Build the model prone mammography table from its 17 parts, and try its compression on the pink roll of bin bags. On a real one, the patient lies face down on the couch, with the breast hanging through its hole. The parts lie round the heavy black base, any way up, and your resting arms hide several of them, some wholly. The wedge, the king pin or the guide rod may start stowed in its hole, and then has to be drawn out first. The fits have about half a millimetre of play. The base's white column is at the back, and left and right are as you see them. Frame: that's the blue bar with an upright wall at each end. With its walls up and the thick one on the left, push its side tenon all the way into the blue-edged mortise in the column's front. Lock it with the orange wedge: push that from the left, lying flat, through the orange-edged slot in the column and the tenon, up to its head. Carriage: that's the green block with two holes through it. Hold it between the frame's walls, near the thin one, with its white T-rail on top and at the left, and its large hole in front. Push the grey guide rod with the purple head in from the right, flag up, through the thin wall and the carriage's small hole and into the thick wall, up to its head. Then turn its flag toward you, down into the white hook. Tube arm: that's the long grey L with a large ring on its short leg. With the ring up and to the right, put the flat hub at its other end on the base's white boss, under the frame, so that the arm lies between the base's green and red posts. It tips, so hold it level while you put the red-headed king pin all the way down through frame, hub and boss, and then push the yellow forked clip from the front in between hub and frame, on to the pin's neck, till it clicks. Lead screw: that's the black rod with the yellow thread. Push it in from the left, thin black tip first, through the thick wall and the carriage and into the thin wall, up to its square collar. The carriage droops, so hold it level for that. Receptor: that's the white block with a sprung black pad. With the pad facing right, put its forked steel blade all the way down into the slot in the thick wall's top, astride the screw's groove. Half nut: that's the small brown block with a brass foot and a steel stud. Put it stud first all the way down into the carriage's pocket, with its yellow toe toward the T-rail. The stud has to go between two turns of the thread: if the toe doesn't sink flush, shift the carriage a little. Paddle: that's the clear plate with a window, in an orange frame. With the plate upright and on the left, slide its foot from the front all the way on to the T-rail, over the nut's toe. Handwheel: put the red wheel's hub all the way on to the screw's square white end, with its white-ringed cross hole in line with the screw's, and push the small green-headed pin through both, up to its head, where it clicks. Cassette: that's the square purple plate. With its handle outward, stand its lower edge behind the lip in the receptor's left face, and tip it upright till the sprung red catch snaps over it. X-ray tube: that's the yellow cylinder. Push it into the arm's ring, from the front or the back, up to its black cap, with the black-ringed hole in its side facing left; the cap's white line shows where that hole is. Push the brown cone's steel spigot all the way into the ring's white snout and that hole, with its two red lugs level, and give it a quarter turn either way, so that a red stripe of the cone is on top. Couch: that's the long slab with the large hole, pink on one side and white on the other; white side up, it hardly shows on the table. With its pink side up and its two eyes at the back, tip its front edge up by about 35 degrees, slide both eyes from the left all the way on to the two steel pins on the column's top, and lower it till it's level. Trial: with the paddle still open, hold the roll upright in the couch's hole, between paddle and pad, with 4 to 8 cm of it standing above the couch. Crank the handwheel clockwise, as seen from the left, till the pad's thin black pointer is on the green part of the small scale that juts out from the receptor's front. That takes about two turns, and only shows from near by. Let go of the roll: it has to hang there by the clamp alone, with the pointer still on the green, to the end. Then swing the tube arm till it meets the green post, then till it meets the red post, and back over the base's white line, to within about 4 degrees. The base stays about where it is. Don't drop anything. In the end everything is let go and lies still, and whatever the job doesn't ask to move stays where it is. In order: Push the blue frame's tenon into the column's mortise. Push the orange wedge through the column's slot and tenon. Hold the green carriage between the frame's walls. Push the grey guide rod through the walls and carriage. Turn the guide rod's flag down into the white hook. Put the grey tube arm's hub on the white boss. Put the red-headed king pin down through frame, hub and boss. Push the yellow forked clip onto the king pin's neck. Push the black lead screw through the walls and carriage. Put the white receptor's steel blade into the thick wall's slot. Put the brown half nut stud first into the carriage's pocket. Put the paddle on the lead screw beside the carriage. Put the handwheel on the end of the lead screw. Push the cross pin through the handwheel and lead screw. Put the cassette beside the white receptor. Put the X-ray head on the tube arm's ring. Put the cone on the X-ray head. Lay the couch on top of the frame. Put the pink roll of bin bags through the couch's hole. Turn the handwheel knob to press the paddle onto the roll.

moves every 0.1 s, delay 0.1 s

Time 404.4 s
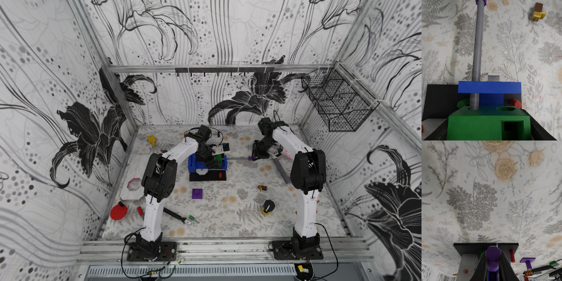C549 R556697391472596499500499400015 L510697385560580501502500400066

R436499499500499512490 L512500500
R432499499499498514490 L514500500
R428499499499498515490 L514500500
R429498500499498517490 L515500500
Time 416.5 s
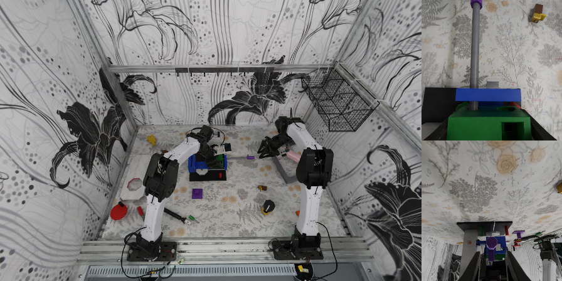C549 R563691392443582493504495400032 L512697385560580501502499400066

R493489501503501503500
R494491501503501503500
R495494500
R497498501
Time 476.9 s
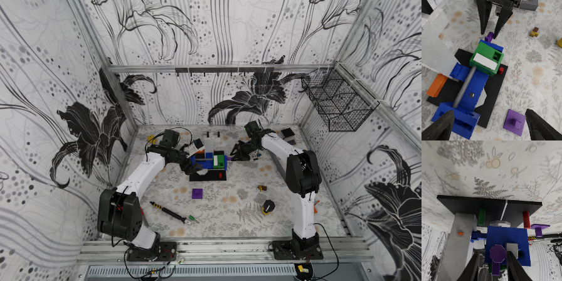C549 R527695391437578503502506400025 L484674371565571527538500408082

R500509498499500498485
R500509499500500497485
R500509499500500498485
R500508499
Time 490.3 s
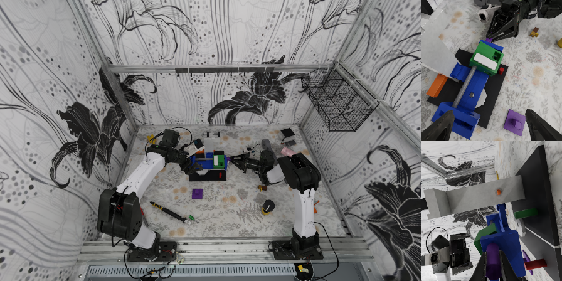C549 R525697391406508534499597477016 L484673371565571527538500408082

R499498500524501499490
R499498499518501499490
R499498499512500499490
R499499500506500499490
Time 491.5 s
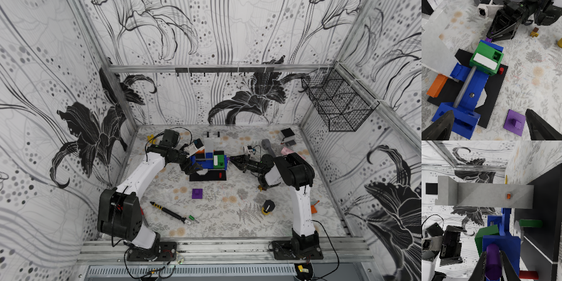C549 R525697392407499538499600502025 L484673371565571527538500408082

R498500495499496500500
R497499493499495500500
R497499492499495500500
R512499491498496500500
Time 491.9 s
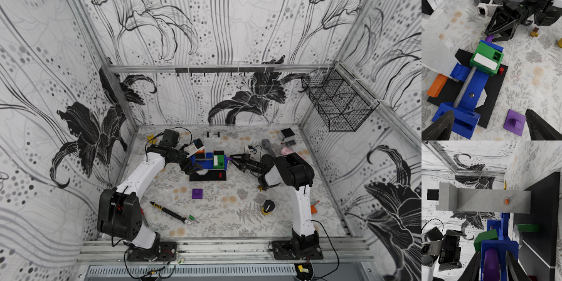C549 R525697393408499540500600502032 L484673371565571527538500408082

R527499490498498500500
R535492501494504496500
R539481516492509493500
R534476522489512489500
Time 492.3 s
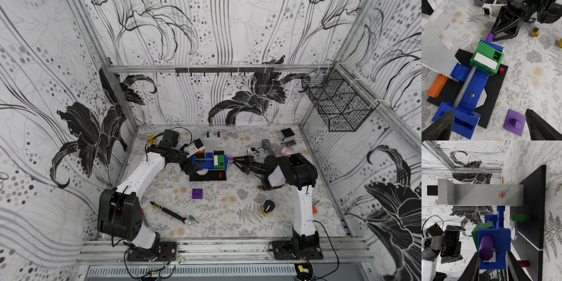C549 R531698391408502539501600497032 L484673371565571527538500408082

R530477521487513487500
R528484515485513485500
R529489509482514483500
R532495501481514482505
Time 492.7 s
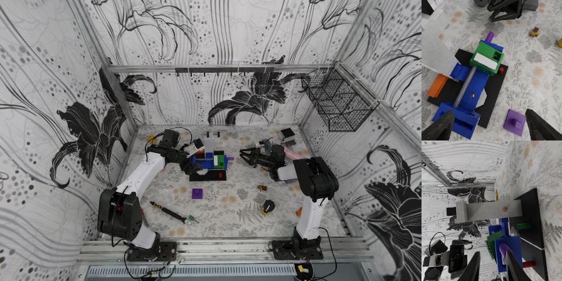C549 R539689397414517548512598487032 L484673371565571527538500408082

R534497495481514482505
R536501490481514481500
R538504487481514481500
R540506485482514481500
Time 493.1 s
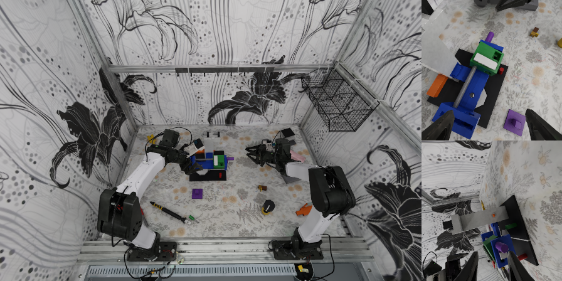C549 R548687396425539554525592469037 L484673371565571527538500408082

R541507484482514482500
R543508483483515482505
R543507483484515482505
R544507484485515481500
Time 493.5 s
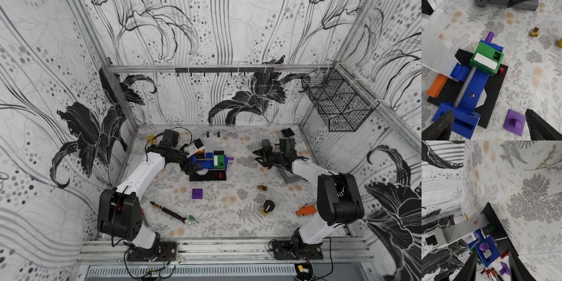C549 R557690392439558554533581452039 L484673371565571527538500408082

R545506485486516481500
R547506486487516481500
R548506486487517481500
R549504486488517481500
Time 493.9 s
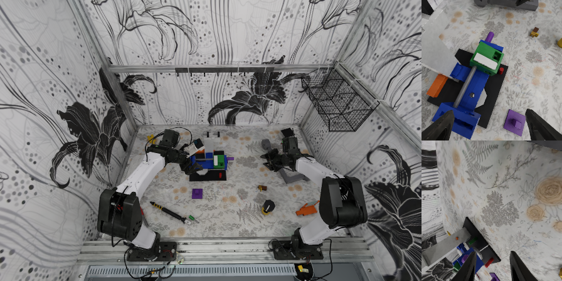C549 R570696387460577550539563433042 L484673371565571527538500408082

R549503486488516481500
R550501483488516481500
R550500481487516480500
R550500478486516480500
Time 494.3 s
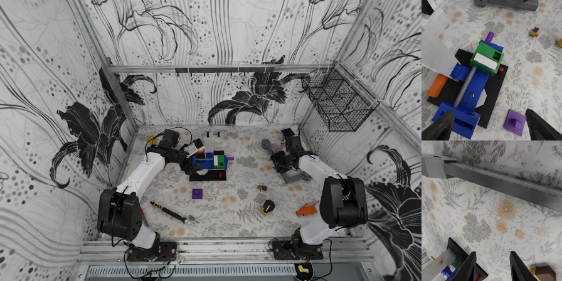C549 R582698383481588544538548421042 L484673371565571527538500408082

R550500475486516479500
R552500473485516479500
R552501470484515479500
R550500471485514480500
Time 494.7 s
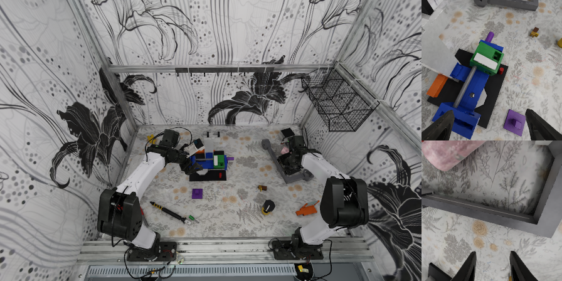C549 R593699379500594535536533413042 L484673371565571527538500408082

R545501472486513481500
R539501475487511483500
R529499481491509488500
R523501487494507491500
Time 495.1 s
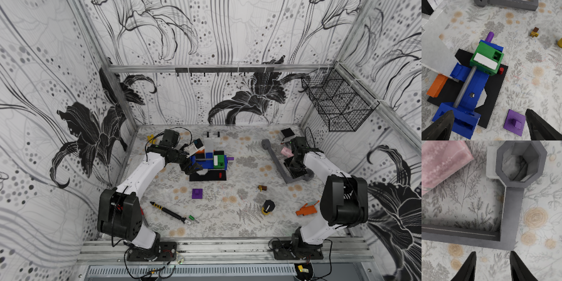C549 R605701371520596521532514406042 L484673371565571527538500408082

R519504491496506494500
R516507493496505495500
R515509494497505496500
R513508494498504496500
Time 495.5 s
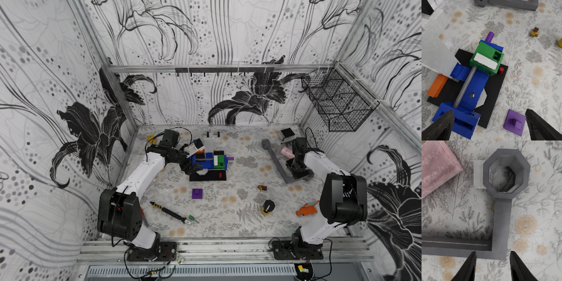C549 R608702370524595518529510405042 L484673371565571527538500408082

R513508493498504496500
R513508493497504496500
R513509493497503496500
R512506493497503497500
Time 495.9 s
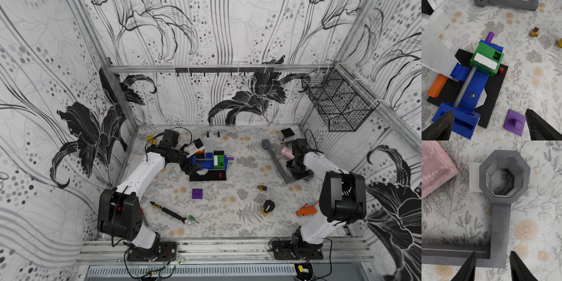C549 R610705371525595517528510405042 L484673371565571527538500408082

R510504493498503497500
R509501494498503497500
R508501493498502497500
R508501492497502497500
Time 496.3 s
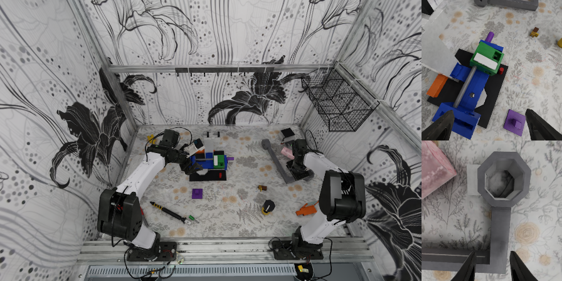C549 R611706371526595517528510404042 L484673371565571527538500408082

R508501492497502497500
R507501493498502498500
R504501493498502499500
R502501495
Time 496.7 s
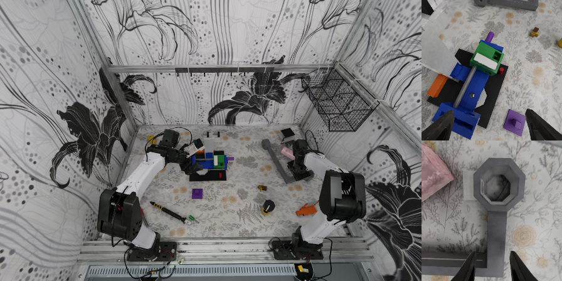C549 R612706370528595516527509404042 L484673371565571527538500408082

R500499497
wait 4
R500498501
R500499501
R500498501
R500498501
hold
R502507503500500499500
R504513504
R505517504
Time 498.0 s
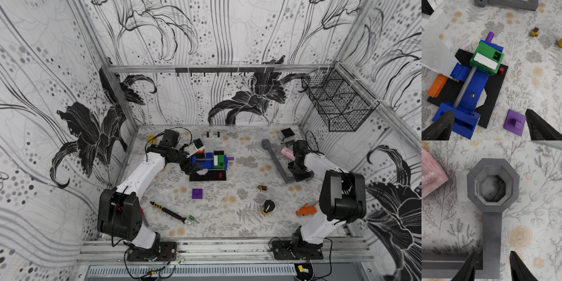C549 R613706369528595515526507404042 L484673371565571527538500408082

R506521504
R505520504
R505517505
R504514504
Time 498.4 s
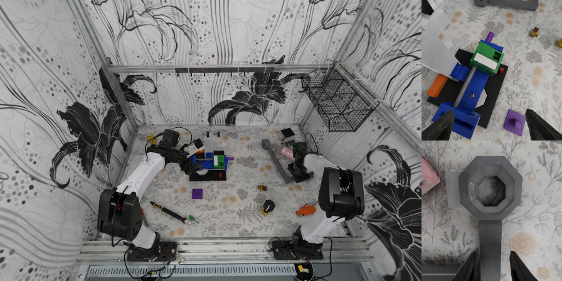C549 R614711369529595514525506403042 L484673371565571527538500408082

R504513504
R503514503
R503515503
R503514502
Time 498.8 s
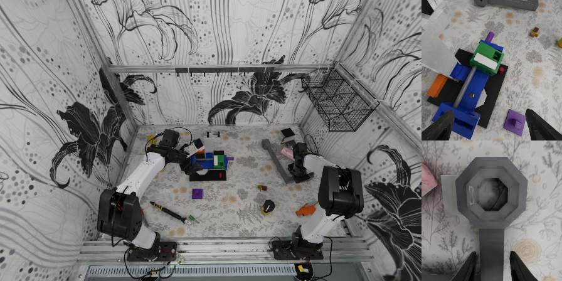C549 R615713370529595514524507403042 L484673371565571527538500408082

R502511502
R501508502
R500507501499497499460
R500508501499497499460
